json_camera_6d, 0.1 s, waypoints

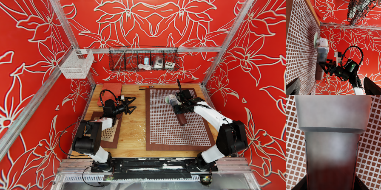R 270 118 887, -9 29 95, 98 -16 14, 55. L -61 60 843, 87 -34 36, 2 -71 -71, 94. Camera 872, -1 -65 -76
{"right": {"position": [0.270, 0.118, 0.887], "rotation": [-0.191, -0.943, 0.274, 0.977, -0.157, 0.142], "gripper": 0.055}, "left": {"position": [-0.061, 0.060, 0.843], "rotation": [-0.493, -0.623, 0.607, 0.020, -0.706, -0.708], "gripper": 0.094}}

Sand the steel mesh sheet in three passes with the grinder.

{"right": {"position": [0.326, 0.065, 0.888], "rotation": [-0.241, -0.962, 0.126, 0.970, -0.238, 0.040], "gripper": 0.013}, "left": {"position": [-0.061, 0.060, 0.843], "rotation": [-0.496, -0.620, 0.608, 0.015, -0.706, -0.708], "gripper": 0.094}}
